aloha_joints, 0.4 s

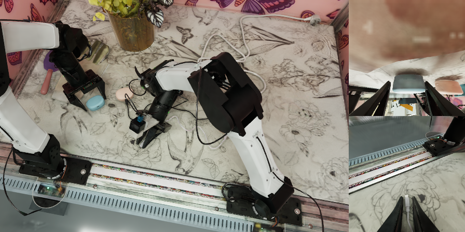R joints 53 134 90 -64 -52 -111, 116 69 13, -75 34 -57, 41 91 -1, 21. L joints 0 100 57 -63 17 -45, 222 255 26, -25 -30 -92, 74 -67 2, 70. Camera -102 -69 700, 43 7 -90, 17 -98 0
[0.000, 1.746, 0.989, -1.092, 0.293, -0.793, 0.74, 0.918, 2.339, 1.570, -1.117, -0.910, -1.941, 0.22]

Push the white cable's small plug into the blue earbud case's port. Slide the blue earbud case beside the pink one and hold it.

[-0.007, 1.765, 0.996, -1.095, 0.302, -0.799, 0.20, 0.916, 2.330, 1.548, -1.090, -0.905, -1.937, 0.00]
